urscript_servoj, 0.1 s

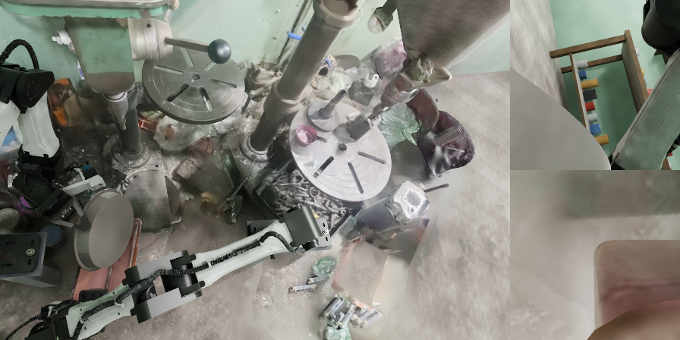R joints 106 195 150 -52 17 21, -86 150 98, 30 -2 -95, 95 -6 30, 5. L joints -10 174 64 -79 59 108, 69 151 327, -65 -75 8, -9 18 98, 7. Camera -127 -9 1100, 38 -30 -88, -12 -95 27
servoj([1.8552, 3.3956, 2.6120, -0.9002, 0.2883, 0.3623]) # right
rq_move(241) # right
servoj([-0.1783, 3.0448, 1.1240, -1.3716, 1.0292, 1.8923]) # left
rq_move(236) # left

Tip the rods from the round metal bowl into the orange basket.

servoj([1.8748, 3.4345, 2.6350, -0.9625, 0.3123, 0.3980]) # right
rq_move(255) # right
servoj([-0.1466, 3.1585, 1.1662, -1.5612, 0.8186, 2.0242]) # left
rq_move(255) # left
